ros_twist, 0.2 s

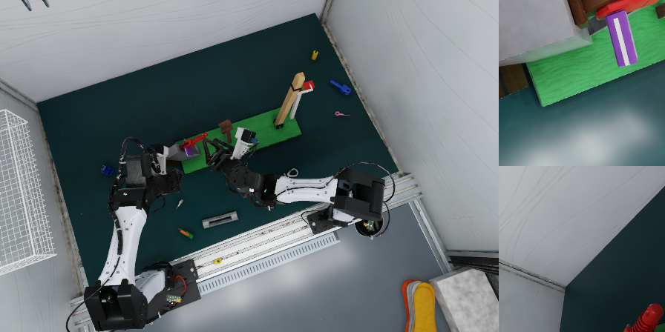R 324 17 219, 95 31 -10, 8 -52 -85, 52. L 288 153 122, 29 -47 -84, -31 -87 38, 30. Camera 9 12 1093, 23 -8 -97, -34 -94 0

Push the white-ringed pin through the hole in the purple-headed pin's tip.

right_twist: {linear: {x: -0.001, y: 0.001, z: -0.001}, angular: {x: 0.00, y: 0.02, z: 0.00}}
right_gripper: {position: 0.052}
left_twist: {linear: {x: -0.050, y: 0.035, z: -0.019}, angular: {x: 0.45, y: 0.14, z: -0.56}}
left_gripper: {position: 0.030}
